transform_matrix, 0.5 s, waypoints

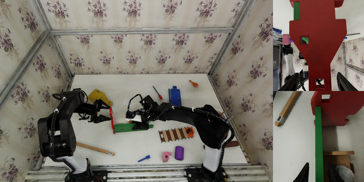R 259 66 69, -4 67 -74, 100 5 -1, 33. L 287 202 165, 7 -86 -50, 100 7 2, 67. Camera -149 59 875, 64 -2 -77, -2 -100 0
right matrix: -0.025 0.999 -0.041 0.259 0.738 0.046 0.673 0.066 0.674 -0.013 -0.738 0.069; gripper: 0.033
left matrix: -0.019 0.997 0.071 0.287 0.505 0.071 -0.860 0.202 -0.863 0.019 -0.505 0.165; gripper: 0.067

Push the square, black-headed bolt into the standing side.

right matrix: -0.048 0.998 -0.040 0.262 0.714 0.062 0.697 0.008 0.698 0.005 -0.716 0.115
left matrix: 0.032 0.997 0.063 0.282 0.570 0.034 -0.821 0.236 -0.821 0.062 -0.568 0.186; gripper: 0.068
